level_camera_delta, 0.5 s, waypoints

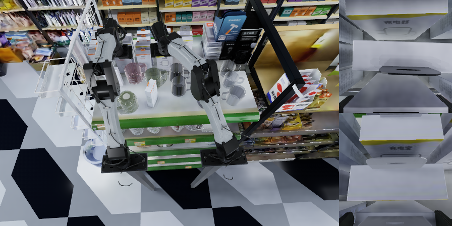R -38 693 745, -6 77 64, 100 2 7, 92. L -269 712 725, -2 91 42, 100 0 5, 90. Camera 827, -1 88 47, 100 1 0

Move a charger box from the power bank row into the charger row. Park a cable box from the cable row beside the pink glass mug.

R501525494494500498501 L500501500500500500501
